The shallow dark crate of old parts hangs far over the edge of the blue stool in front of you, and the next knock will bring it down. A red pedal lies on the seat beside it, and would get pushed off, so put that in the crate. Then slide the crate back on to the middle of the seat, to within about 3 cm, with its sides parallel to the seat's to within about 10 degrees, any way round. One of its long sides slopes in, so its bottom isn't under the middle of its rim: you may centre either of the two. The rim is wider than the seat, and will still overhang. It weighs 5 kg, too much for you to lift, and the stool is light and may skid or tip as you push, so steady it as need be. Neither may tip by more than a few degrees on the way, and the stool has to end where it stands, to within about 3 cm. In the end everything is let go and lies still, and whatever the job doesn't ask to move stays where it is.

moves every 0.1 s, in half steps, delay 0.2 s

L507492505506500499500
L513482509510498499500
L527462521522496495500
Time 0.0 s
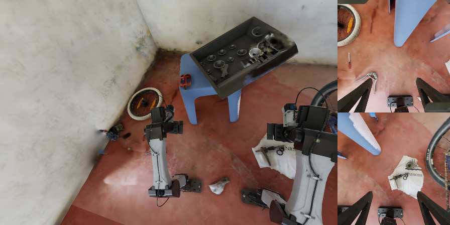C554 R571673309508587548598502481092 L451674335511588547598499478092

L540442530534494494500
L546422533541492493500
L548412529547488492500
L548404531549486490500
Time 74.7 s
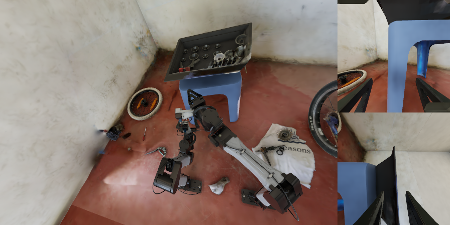C554 R481631353464481591503402480046 L468687353509474596600501491091

L497522494
L498518496
L498512498
L500508500
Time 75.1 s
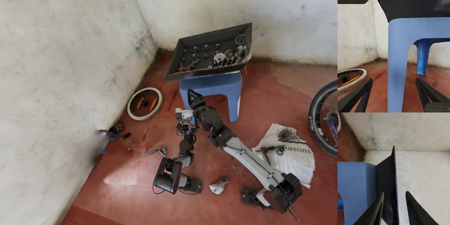C554 R482630353465480592503402480046 L468688353508476597600501492091

L500506500
L500504500
L500506502
L500504502
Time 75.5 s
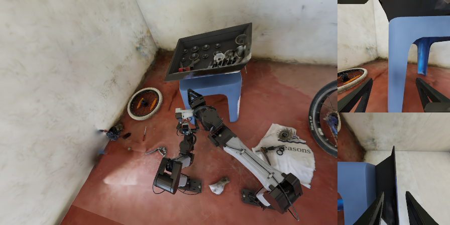C554 R482630353465480592503402480046 L468689352508476597600501492091

L500504502
hold
hold
hold
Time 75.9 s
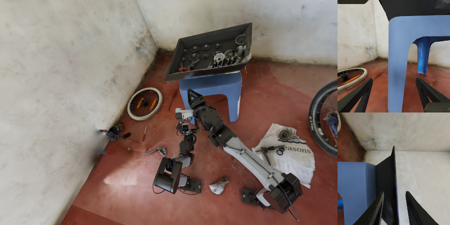C554 R482630353465480592503402480046 L468689352508476597600501492091

hold
hold
hold
hold
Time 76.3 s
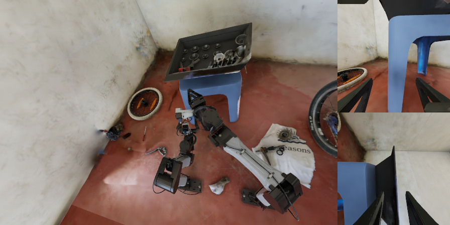C554 R482630353465480592503402480046 L468689352508477597600501492091

hold
hold
hold
hold
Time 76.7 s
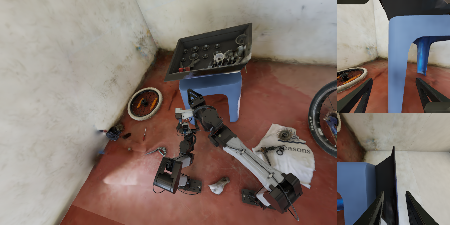C554 R482630353465480592503402480046 L468689352508477597600501492091

hold
hold
hold
hold
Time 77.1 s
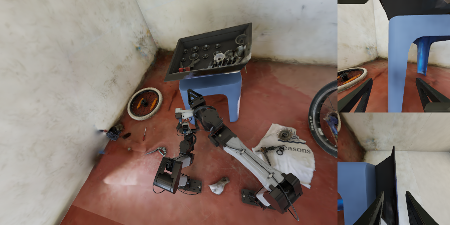C554 R482630353465480592503402480046 L468689352508477597600501492091

done
